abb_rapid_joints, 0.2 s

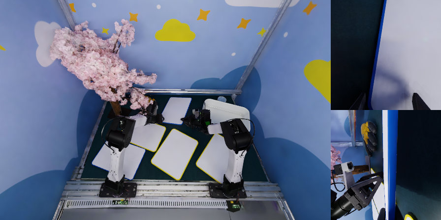R joints 13 119 58 31 -43 66, 450 -83 67, 46 81 -36, -15 -33 -93, 7. L joints -19 123 76 -3 17 -21, 480 86 26, 48 -48 -73, -21 -88 43, 56. Camera -126 55 888, 63 -1 -78, 0 -100 1
T_ROB_R: MoveAbsJ [13.2,119.2,57.5,31.4,-43.1,65.8], vmax, fine, tool0;
T_ROB_R: g_MoveTo 7.3;
T_ROB_L: MoveAbsJ [-19.2,123.0,76.1,-3.3,17.3,-20.5], vmax, fine, tool0;
T_ROB_L: g_MoveTo 55.6;

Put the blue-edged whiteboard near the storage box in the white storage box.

T_ROB_R: MoveAbsJ [12.9,118.2,57.9,32.6,-41.9,64.6], vmax, fine, tool0;
T_ROB_R: g_MoveTo 0.0;
T_ROB_L: MoveAbsJ [-18.7,119.6,77.5,-6.1,17.9,-19.7], vmax, fine, tool0;
T_ROB_L: g_MoveTo 56.5;
